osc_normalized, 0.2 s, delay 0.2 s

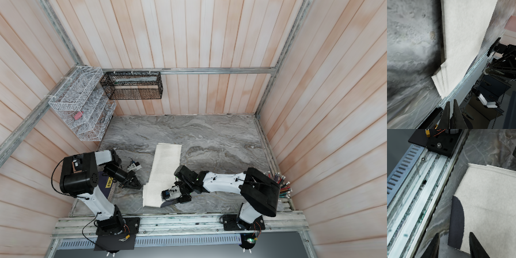R 101 41 68, -20 65 -74, 94 33 4, 37. L 172 228 56, -33 -74 -59, 3 -63 77, 5. Camera -128 -61 900, 63 -1 -77, -3 -100 -1

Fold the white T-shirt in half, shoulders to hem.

[-0.012, 0.054, -0.042, -0.002, 0.007, -0.027, 0.07, 0.000, 0.000, 0.000, 0.000, 0.000, 0.000, 0.91]
